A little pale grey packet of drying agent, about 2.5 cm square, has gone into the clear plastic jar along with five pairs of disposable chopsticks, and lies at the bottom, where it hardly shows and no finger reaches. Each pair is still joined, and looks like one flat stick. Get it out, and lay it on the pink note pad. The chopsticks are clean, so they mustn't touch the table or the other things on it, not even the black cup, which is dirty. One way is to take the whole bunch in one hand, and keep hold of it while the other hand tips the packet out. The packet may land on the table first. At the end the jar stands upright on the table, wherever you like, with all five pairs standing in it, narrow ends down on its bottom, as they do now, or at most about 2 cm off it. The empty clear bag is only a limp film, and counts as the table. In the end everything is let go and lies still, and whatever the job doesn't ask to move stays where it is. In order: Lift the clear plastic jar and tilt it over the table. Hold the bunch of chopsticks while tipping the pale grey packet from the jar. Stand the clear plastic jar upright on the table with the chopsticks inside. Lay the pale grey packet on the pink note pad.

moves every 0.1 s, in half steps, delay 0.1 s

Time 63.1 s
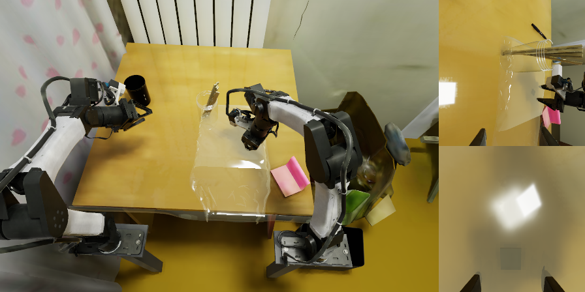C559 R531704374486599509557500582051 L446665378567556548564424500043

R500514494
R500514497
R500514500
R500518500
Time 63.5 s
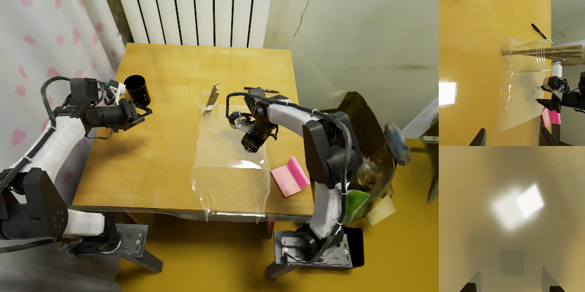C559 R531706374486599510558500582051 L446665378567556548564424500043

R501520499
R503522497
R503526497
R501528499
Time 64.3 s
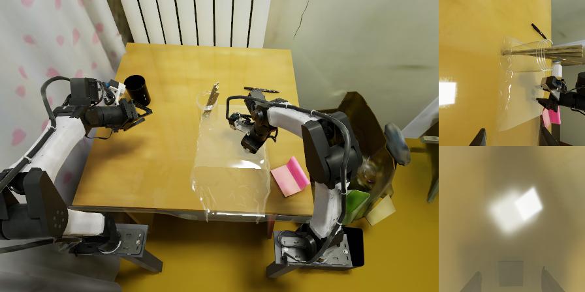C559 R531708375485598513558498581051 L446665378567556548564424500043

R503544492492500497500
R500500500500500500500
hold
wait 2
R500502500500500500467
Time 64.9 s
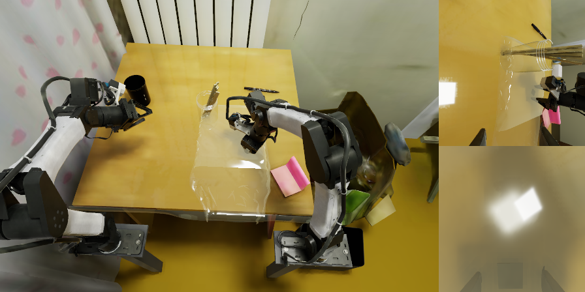C559 R531708375485598513558498581042 L446665378567556548564424500043

R500502500500500500467
R500502500500500500485
hold
hold
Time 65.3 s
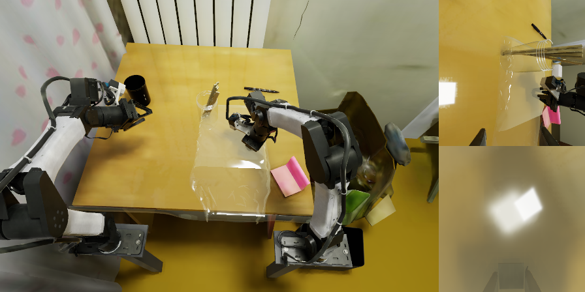C559 R531708374486598512558499581021 L446665378567556548564424500043

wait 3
R504460496497488494500
R507418490496478490500
R518414481502464487500
R520422486512454492500
R535452467507448487500
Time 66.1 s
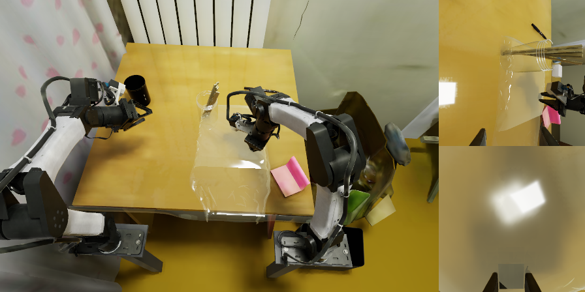C559 R534698369490599508548498587021 L446665378567556548564424500043

R547482448499444482500
R556500434494444479500
R559504431494444479500
R557498432495444480500
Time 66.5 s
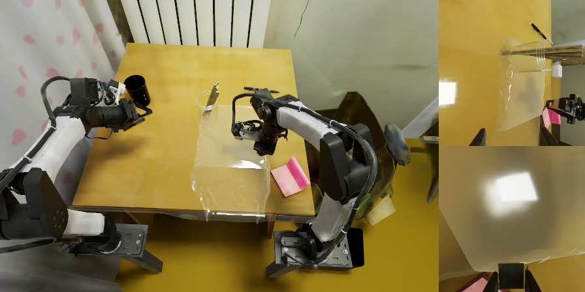C559 R541696359497600505525496597021 L446665378567556548564424500043

R557496432495444480500
R557498432494444479500
R558500434494444479500
R557510441494448479500
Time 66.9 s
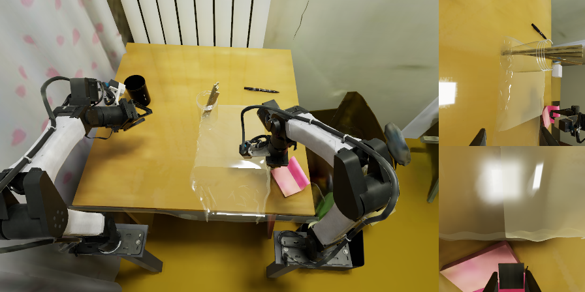C559 R550696346506600504496496600021 L446665378567556548564424500043

R551516452493454481500
R545520463493462484500
R535516473493470487500
R523518489496480493500
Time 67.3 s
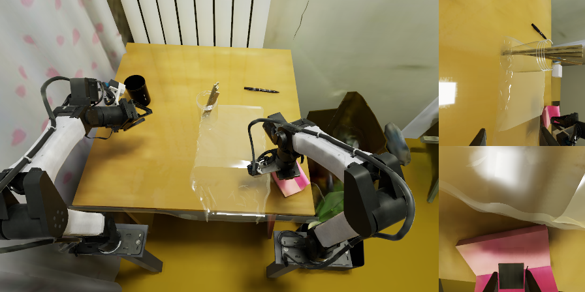C559 R556699340512599503480500598021 L446665378567556548564424500043

R518522499499488496500
R516524502497492497500
R518522499494494497500
R516520499494496497500
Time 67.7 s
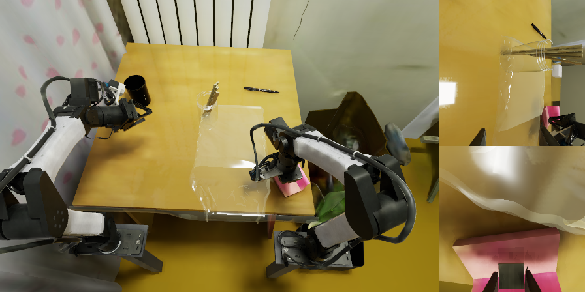C559 R557702340512599505475498597021 L446665378567556548564424500043

R516524499494496497500
R514526498493498496500
R516524496493498496500
R513518496492498497500
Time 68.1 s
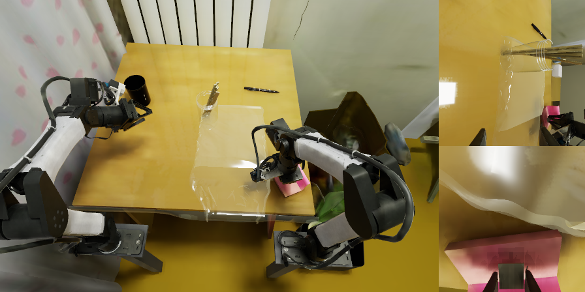C559 R558704340512599506475497597021 L446665378567556548564424500043

R513512496492498497500
R510510496492498497500
R510510496493498496500
R509510497494498497500
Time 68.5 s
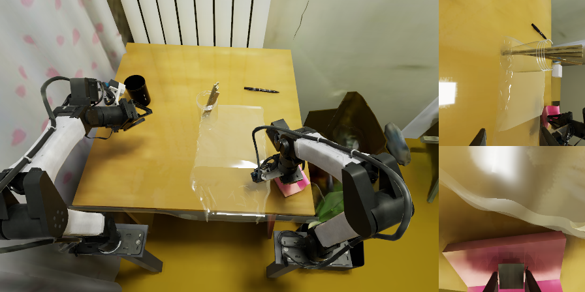C559 R558704340512599505475498597021 L446665378567556548564424500043

R509510497494498497500
R509510497493498498500
R509510495492498497500
R507510496492498497500
R507510496493498498500
R509508497493498498500
R507508496494498497500
R507508496494498497500
R507508496493500498500
R507508496493498498500
R507508496494498497500
R507508496493498498500
R507508496493500498500
R507508496493498498500
R507508496493498498500
R507508496494500497500
R507508496493500498500
R507508496493500498500
R507508496494498497500
R507508496494498497500
R507508496493500498513
R507508496493500498513
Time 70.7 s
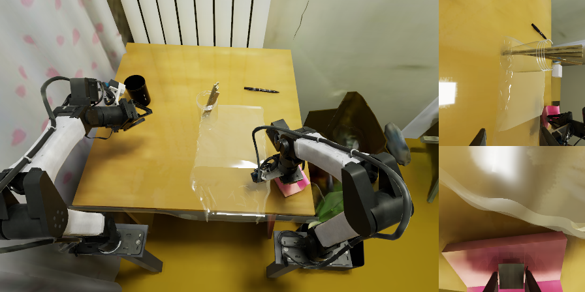C559 R558704340513599505475498597030 L446665378567556548564424500043

R507508496493500498507
R507508496494500497500
R507508496494500497500
R507506496494498497500
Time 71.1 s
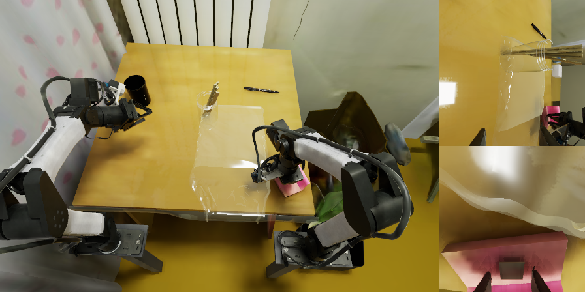C559 R558704340513599505475498597033 L446665378567556548564424500043

R502466496494498497500
R497426494494498497500
R483388505
R468370522513500505500
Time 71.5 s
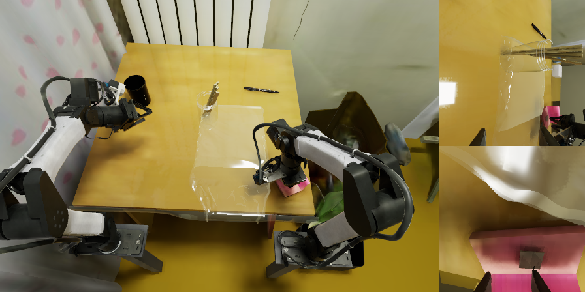C559 R559694337515599499474505596033 L446665378567556548564424500043

R463370516513500505500
R464374509510502505500
R474414511510504505500
R483452514510504505500
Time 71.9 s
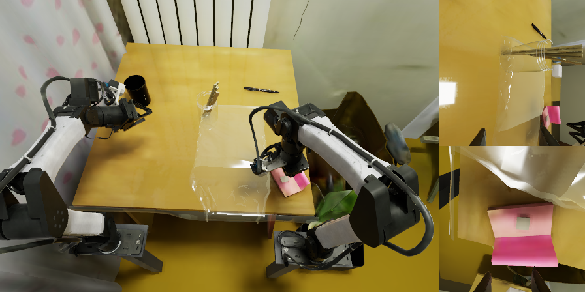C559 R555677337514599502474502596033 L446665378567556548564424500043

R491480508
R491484505
R493486507
R493486507
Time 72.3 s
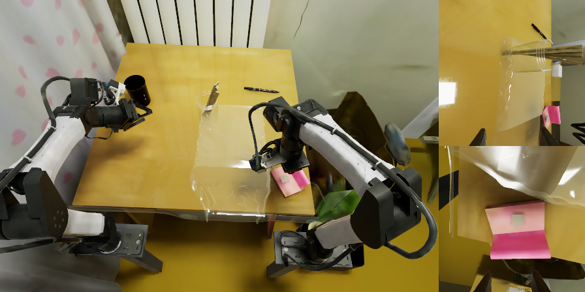C559 R554677337514599502474501597033 L446665378567556548564424500043

R493484507
R493486507
R493486507
R493486507
R494486508
R494486508
R494488505
R496490504
